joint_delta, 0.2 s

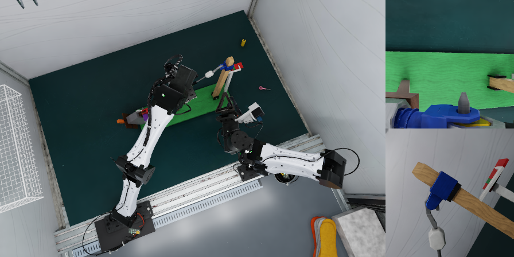R joints 52 51 25 31 69 56, 265 -216 280, 96 -29 4, -11 -47 -87, 58. L joints -49 133 147 -78 -7 -50, 367 -79 213, 40 -25 -88, 0 -96 27, 50. Camera 9 12 1093, 23 -8 -97, -34 -94 0

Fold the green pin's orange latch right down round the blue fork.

R500500500500500500501 L455372341613399432501
